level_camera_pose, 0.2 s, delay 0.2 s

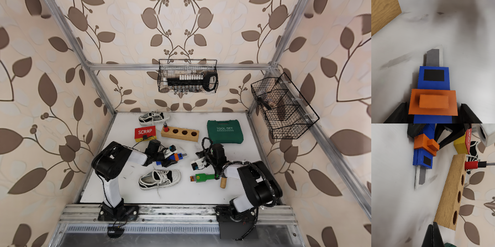R 66 841 441, -63 51 58, -23 -84 49, 0. L -86 898 441, 76 61 22, 30 -2 -95, 60. Camera 912, -1 77 63, 100 1 0
R516710360437551558477416549000 L479724360576561522530498405060

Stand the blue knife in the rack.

L476715360569569521530499404055
